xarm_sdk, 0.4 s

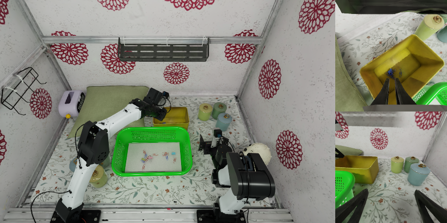R 352 -299 116, 98 8 -17, 8 -100 0, 93. L 498 -53 126, 52 -37 -77, -57 -82 0, 15. Camera -143 -77 861, 67 0 -75, 0 -100 1
right.set_servo_cartesian([351.9, -298.9, 116.0, 179.7, -80.1, 4.7])
right.set_gripper_position(850)
left.set_servo_cartesian([498.1, -53.3, 126.4, 179.8, -39.9, -35.0])
left.set_gripper_position(135)

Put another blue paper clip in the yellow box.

right.set_servo_cartesian([351.9, -298.8, 116.1, 179.8, -80.1, 4.6])
left.set_servo_cartesian([499.1, -54.8, 135.4, 179.9, -41.0, -35.1])
left.set_gripper_position(124)
